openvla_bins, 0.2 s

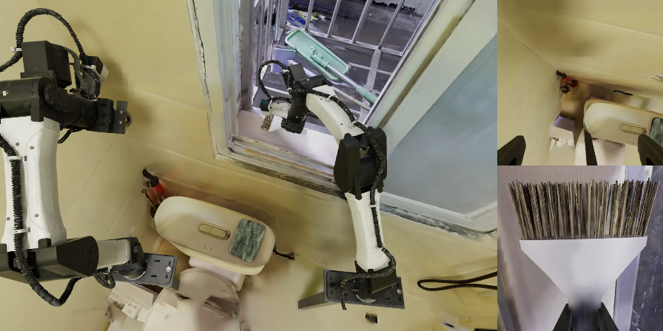R 136 -130 995, -10 27 96, 34 -90 29, 19. L -321 -108 682, 5 -5 100, 99 10 -5, 94. Camera 869, 1 -46 -89

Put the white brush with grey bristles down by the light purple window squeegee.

127 128 128 129 127 129 0 128 128 128 128 128 128 255
